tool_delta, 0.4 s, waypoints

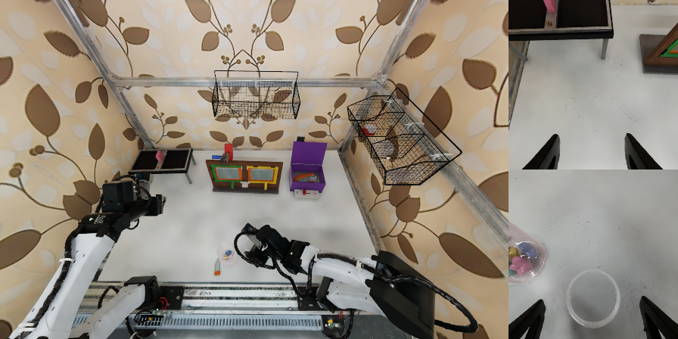R -5 756 232, -54 75 39, 57 -1 82, 90. L -370 602 344, 1 72 70, 100 0 -1, 59. Camera 801, 0 78 63, 100 0 0

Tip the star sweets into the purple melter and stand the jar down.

R494453466489526509501 L500500500500500500501
